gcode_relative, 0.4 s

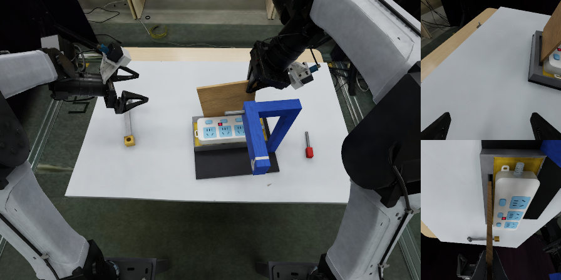R 408 -83 172, 1 40 -92, -99 -11 -6, 6. L 459 212 110, 37 -79 -49, -90 -43 0, 94. Camera 58 1 574, 46 2 -89, 2 -100 -1

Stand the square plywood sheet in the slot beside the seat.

T1 G91 G1 X0.2 Y-0.2 Z-0.5 A0.0 B0.0 C0.0 S0.0
T2 G91 G1 X0.0 Y0.0 Z0.0 A0.0 B0.0 C0.0 S94.6
